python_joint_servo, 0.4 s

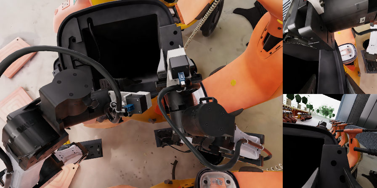R joints 66 64 97 -24 67 -24, 229 -125 995, 100 -2 6, -3 -96 28, 38. L joints -53 86 133 -74 20 37, 157 -39 934, 24 -88 -42, -91 -5 -42, 46. Camera 51 2 1321, 24 -11 -96, -15 -98 8
right.servo_j([1.146, 1.114, 1.684, -0.427, 1.166, -0.414])
right.gripper.move(0.038)
left.servo_j([-0.929, 1.499, 2.317, -1.284, 0.345, 0.644])
left.gripper.move(0.046)

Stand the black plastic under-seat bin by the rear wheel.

right.servo_j([1.134, 1.144, 1.712, -0.430, 1.059, -0.393])
right.gripper.move(0.000)
left.servo_j([-0.922, 1.465, 2.325, -1.240, 0.342, 0.642])
left.gripper.move(0.001)
